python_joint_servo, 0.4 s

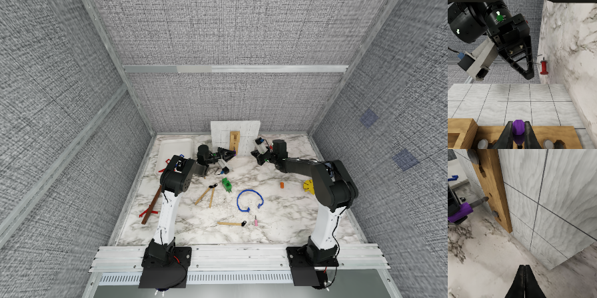R joints 13 117 67 17 -29 -17, 496 -107 93, 61 64 -48, 72 -69 0, 2. L joints -17 139 76 63 58 90, 480 8 108, 25 -97 0, 0 0 -100, 13. Camera -57 67 796, 64 0 -77, 0 -100 0
right.servo_j([0.222, 2.035, 1.163, 0.298, -0.508, -0.298])
right.gripper.move(0.002)
left.servo_j([-0.298, 2.427, 1.323, 1.094, 1.018, 1.569])
left.gripper.move(0.013)

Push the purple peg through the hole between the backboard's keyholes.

left.servo_j([-0.294, 2.440, 1.331, 1.116, 1.012, 1.555])
left.gripper.move(0.000)
